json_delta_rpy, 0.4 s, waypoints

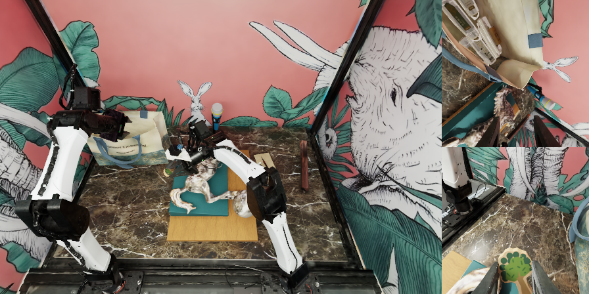R 327 122 213, -36 85 -38, 91 41 8, 34. L 453 282 316, 64 -25 -73, 68 -27 68, 37. Camera -123 -61 900, 64 0 -77, 1 -100 1

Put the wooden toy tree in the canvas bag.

{"right": {"position": {"x": -0.1, "y": -0.1, "z": -0.1}, "grip": 0.00}, "left": {"position": {"x": -109.5, "y": -68.8, "z": -33.9}, "rotation": {"roll": 2.2, "pitch": -3.2, "yaw": -31.6}, "grip": 0.38}}
